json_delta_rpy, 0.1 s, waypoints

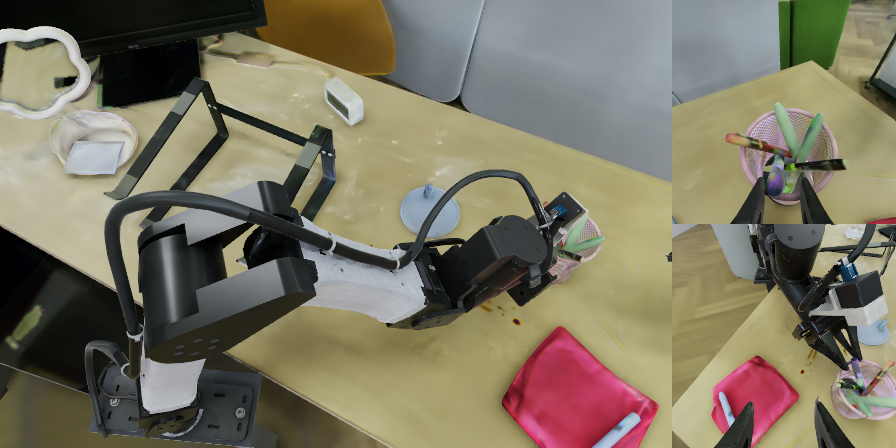R 151 -184 226, -12 86 -49, 99 8 -10, 41. L 238 -84 112, 56 -72 -41, -79 -61 -2, 24. Camera -75 148 695, 48 8 -87, 9 -100 -4

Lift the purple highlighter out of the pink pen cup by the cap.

{"right": {"position": {"x": 0.4, "y": -0.4, "z": 0.1}, "rotation": {"roll": -0.2, "pitch": 0.4, "yaw": 0.1}, "grip": 0.46}, "left": {"position": {"x": 5.0, "y": -0.5, "z": 0.5}, "rotation": {"roll": 0.2, "pitch": 0.3, "yaw": -0.2}, "grip": 0.27}}
